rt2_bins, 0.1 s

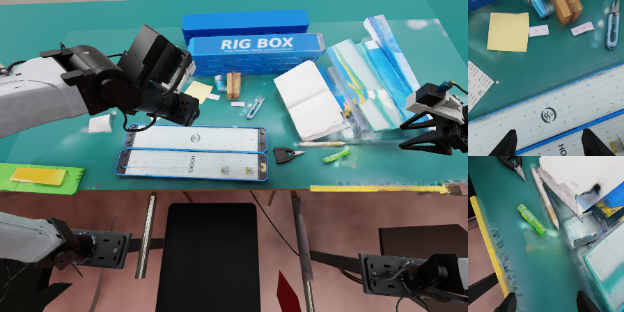R 302 -366 137, 10 50 -86, 95 -29 -6, 54. L 346 161 135, 45 -16 -88, -33 -94 0, 59. Camera 55 1 551, 38 6 -92, 8 -100 -3

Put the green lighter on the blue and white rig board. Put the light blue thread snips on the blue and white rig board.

0 130 135 119 129 127 149 136 134 111 119 128 127 124 119
